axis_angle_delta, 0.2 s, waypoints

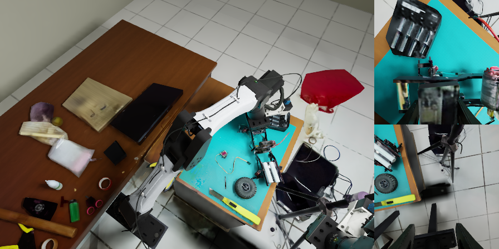R 221 -251 225, 28 -5 -96, -20 -98 0, 54. L 510 -4 97, 25 -29 -92, -75 -66 1, 47. Camera 45 13 784, 40 26 -88, 54 -84 0

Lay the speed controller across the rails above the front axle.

right position: 0.0 0.0 0.0; rotation: -0.04 -0.98 -0.18 0.1; gripper: 5.4
left position: 0.0 -0.2 -0.8; rotation: -0.35 -0.88 0.33 0.4; gripper: 3.6
